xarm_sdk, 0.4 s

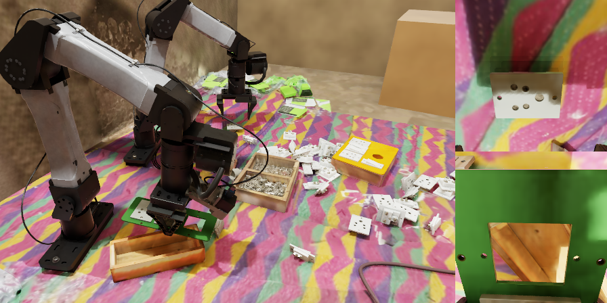R 221 -202 94, -13 7 -99, -6 -100 -7, 75. L 268 377 67, -1 -1 -100, 98 17 -1, 87. Camera 404 -706 542, -13 86 -49, 99 15 0
right.set_servo_cartesian([220.8, -202.1, 94.5, -176.2, 7.5, -3.2])
right.set_gripper_position(691)
left.set_servo_cartesian([267.8, 377.3, 66.9, -179.5, 0.3, 100.0])
left.set_gripper_position(800)

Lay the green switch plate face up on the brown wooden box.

right.set_servo_cartesian([201.7, -220.1, 97.0, -177.2, 2.2, 18.7])
right.set_gripper_position(514)
left.set_servo_cartesian([267.8, 377.2, 66.8, -179.5, 0.3, 99.9])
left.set_gripper_position(805)
